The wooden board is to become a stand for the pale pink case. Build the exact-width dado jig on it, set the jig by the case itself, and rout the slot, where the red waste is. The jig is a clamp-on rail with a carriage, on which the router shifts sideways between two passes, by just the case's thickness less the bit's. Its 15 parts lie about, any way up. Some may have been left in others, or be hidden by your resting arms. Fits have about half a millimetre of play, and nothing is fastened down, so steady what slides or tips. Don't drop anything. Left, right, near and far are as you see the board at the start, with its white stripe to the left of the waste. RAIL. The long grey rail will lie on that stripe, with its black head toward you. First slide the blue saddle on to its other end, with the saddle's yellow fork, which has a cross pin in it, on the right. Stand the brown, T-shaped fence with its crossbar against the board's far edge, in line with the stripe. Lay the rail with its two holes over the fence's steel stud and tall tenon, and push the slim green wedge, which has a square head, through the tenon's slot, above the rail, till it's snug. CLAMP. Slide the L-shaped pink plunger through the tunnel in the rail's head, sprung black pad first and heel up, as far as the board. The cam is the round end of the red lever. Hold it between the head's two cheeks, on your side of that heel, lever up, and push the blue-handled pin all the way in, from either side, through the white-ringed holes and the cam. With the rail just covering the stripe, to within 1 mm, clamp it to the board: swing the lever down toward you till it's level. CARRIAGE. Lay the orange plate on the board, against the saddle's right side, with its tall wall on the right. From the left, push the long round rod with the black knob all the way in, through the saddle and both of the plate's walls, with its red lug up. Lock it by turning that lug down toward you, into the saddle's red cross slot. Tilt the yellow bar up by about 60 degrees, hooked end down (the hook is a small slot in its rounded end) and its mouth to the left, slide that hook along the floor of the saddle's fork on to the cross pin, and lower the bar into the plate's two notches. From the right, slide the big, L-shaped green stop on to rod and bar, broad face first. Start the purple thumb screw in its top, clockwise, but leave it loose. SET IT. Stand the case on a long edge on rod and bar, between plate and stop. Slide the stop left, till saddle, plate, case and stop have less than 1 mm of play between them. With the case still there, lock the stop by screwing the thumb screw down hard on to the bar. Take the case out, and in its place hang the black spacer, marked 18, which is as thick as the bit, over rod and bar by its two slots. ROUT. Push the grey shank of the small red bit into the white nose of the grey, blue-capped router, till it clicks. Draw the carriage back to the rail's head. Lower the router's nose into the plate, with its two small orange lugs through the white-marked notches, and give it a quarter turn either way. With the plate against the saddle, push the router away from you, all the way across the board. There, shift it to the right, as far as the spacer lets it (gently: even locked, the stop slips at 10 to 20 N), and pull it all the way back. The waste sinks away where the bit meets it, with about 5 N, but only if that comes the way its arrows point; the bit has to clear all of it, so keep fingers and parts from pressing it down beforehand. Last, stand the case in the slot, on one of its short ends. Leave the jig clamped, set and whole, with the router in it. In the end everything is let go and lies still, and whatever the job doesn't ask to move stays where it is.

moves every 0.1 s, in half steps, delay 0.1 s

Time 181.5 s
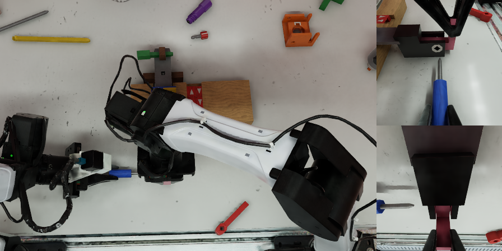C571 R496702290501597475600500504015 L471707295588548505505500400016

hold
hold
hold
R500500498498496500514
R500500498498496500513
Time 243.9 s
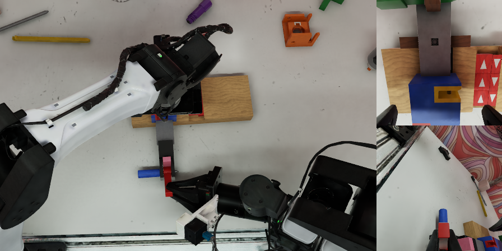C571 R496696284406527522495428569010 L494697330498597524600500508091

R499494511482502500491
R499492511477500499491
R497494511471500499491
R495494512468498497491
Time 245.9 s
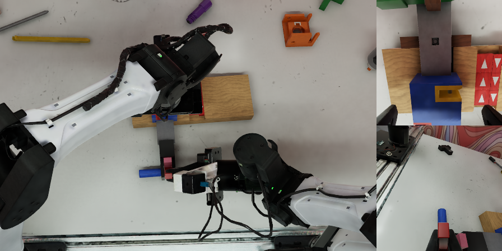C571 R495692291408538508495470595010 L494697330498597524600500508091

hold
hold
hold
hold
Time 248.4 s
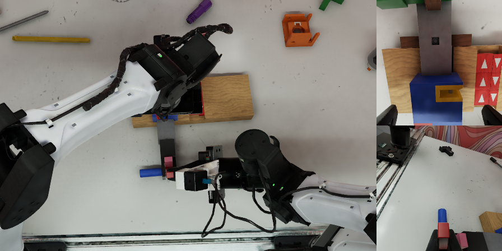C571 R496692291408538506494471595010 L494697330498597524600500508091

R501504494504500501491
R500506490511498501491
R499506488519498502491
R497504486523500503491
R497506486527500502491
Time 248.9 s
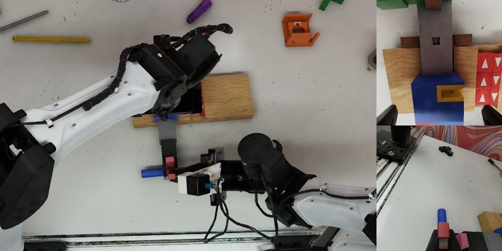C571 R497692290407536508495466594010 L494697330498597524600500508091

R497508486532500503491
R497508488534500504491
R497508488536500504491
R497506488536500505491
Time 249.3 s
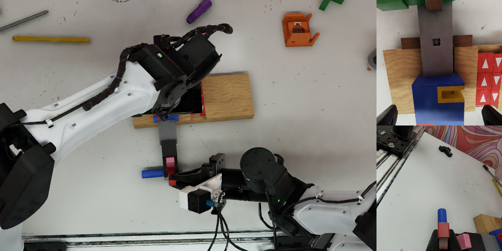C571 R497693288407534513495452588010 L494697330498597524600500508091

R497506488538502505491
R498508490538502505491
R498508490538502505491
R499504494528502504491
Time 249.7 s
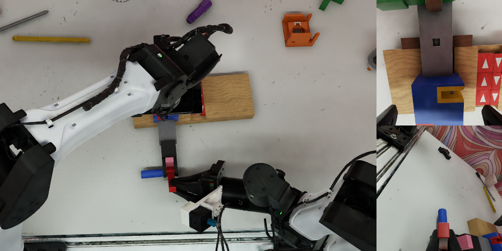C571 R497695285406529518496437577010 L494697330498597524600500508091

R498500499517502502491
R498498500508502500491
R498500500506502501491
hold
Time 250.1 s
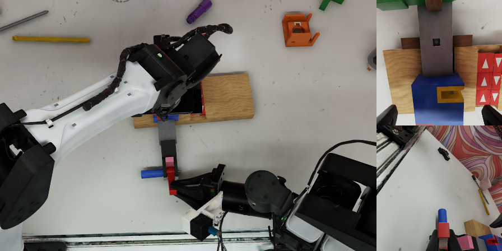C571 R497696285406527520496431573010 L494697330498597524600500508091

hold
hold
hold
R499498502
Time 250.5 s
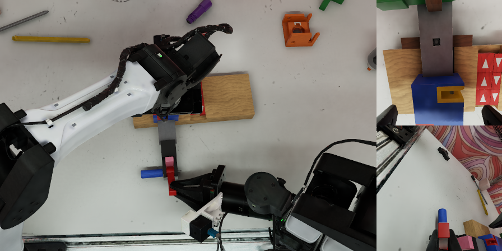C571 R497696285406526521496430571010 L494697330498597524600500508091

hold
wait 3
R499496506494502499491
R500494510487502499491
R499492513481502498491
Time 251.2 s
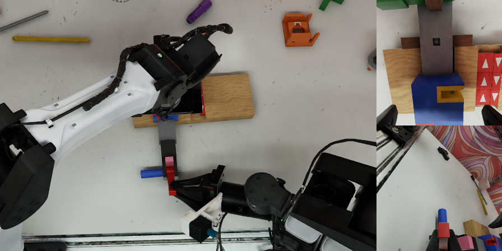C571 R497696285406527521496430571010 L494697330498597524600500508091

R497492511475500498491
R497494513468500497491
R497494513462498497491
R498494515460498495491
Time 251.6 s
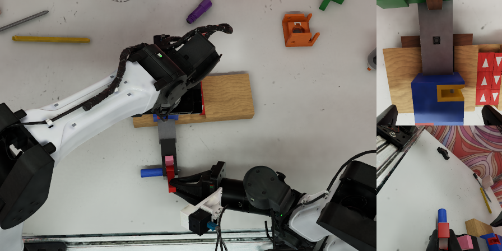C571 R497694286406529519496436577010 L494697330498597524600500508091

R497494513458498496491
R496494509455498494491
R496496507453498495491
R496494507453498495491
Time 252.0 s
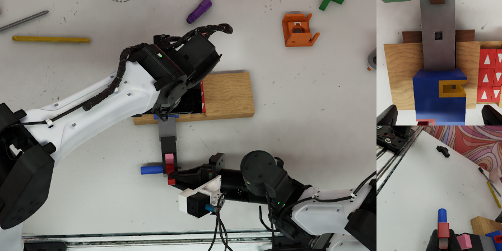C571 R497693289407533515496449586010 L494697330498597524600500508091

R498496507454496497491
R502496501462496497491
R503496497473496498491
R507496494481496498491
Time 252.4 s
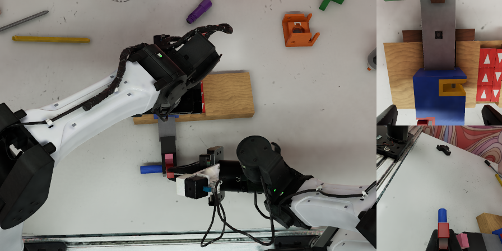C571 R496693291407536510496462592010 L494697330498597524600500508091

R508498492484496500491
R506498492485496499491
R504498491485496499491
R504498491485496499491
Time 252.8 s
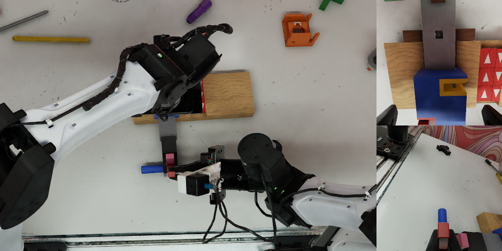C571 R497692292407536510496464593010 L494697330498597524600500508091

R504498493487498499491
R504498493487498499491
R502500493487498499491
R502502493489498499491
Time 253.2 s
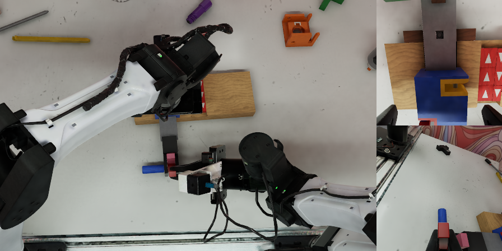C571 R497692292407537510496465594010 L494697330498597524600500508091

R501502494491498498491
R500502492492498500491
R500504492494498499491
R500504492494498499491
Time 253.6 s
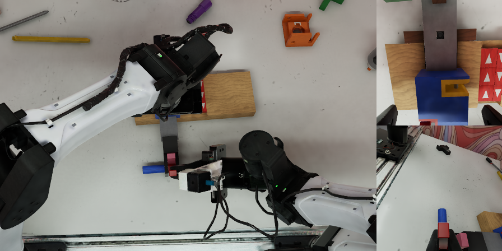C571 R497692292408537509496467594010 L494697330498597524600500508091

R500504492
R500504492
R499506488504496499491
R500506484513496501491
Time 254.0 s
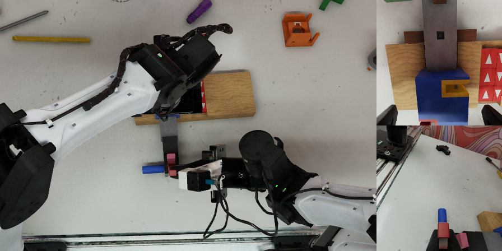C571 R497691292408537509496468595010 L494697330498597524600500508091

R502508481521496501491
R503510479532498503491
R501510479542498502491
R502510483548498503491
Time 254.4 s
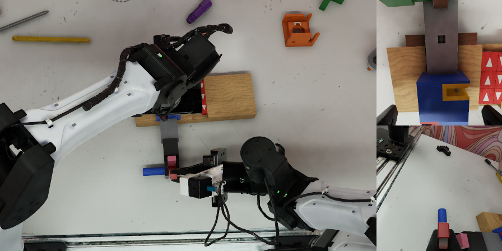C571 R498692290407536511497463593010 L494697330498597524600500508091

R501510485552498504491
R503510487554498503491
R503508487555498505491
R503508489557500505491
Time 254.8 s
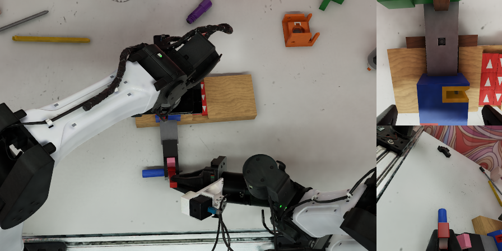C571 R498694287406531516497447584010 L494697330498597524600500508091

R504506493546500501491
R504502499533502500491
R504500501524502498491
R504500501520500497491
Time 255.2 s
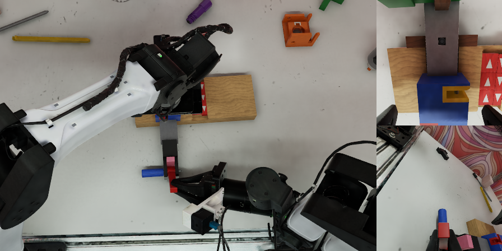C571 R498695286406527520498436577010 L494697330498597524600500508091

R502500501520500497491
R502500501520500497491
R502500501518500498491
R503498503514502499491
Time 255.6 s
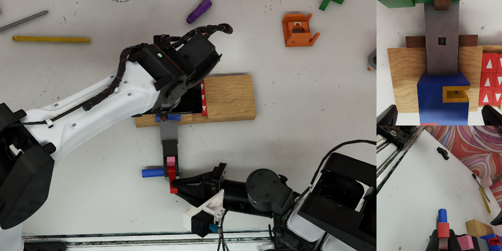C571 R498695285406527520497433574010 L494697330498597524600500508091

R501498504510500500491
R501496504
R501496504
R501496504
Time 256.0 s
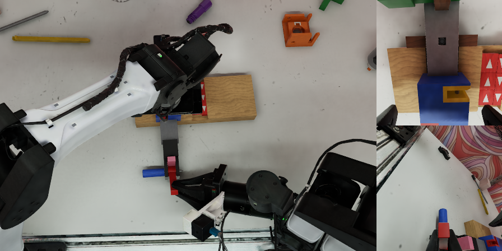C571 R498696285406527520495430571010 L494697330498597524600500508091

R499496504
R499496504500502502521
R499496502500502502521
R499498502498502500517
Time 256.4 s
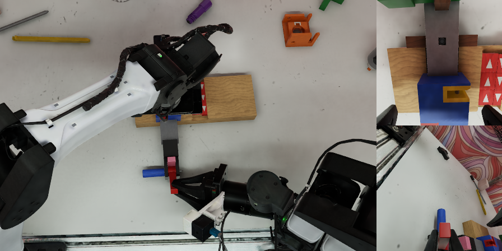C571 R498695285406525522497428569021 L494697330498597524600500508091

R501514498491500496500
R503518495490500494500
R503518495490500494500
R502516493489504490500
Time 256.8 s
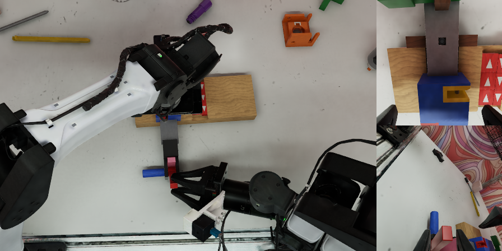C571 R498693286405523523499426567029 L494697330498597524600500508091

R504512493491508488500
R504502491494512485500
R506498490496514483500
R508508492494520475500
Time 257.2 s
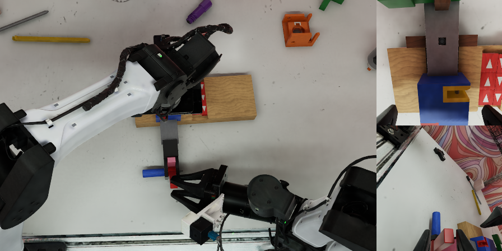C571 R498691284406525525498427568029 L494697330498597524600500508091

R513518495492524469500
R517526494491530463500
R522530497492534459500
R524526496493540454500
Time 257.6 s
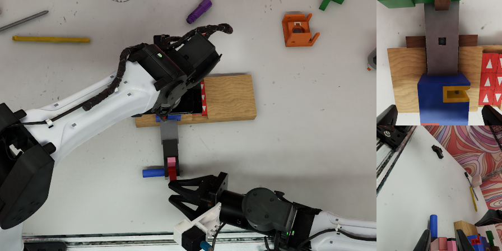C571 R497687281410531531498427568029 L494697330498597524600500508091

R529522499496544451500
R541520515494542460500
R556520534492540469500
R571516546488540476500
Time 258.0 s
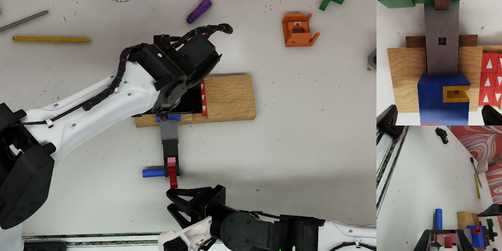C571 R497687279422546542496429570029 L494697330498597524600500508092

R571502546484538483500
R583482554477546489500
R597476561471554491500
R618474568463564491500
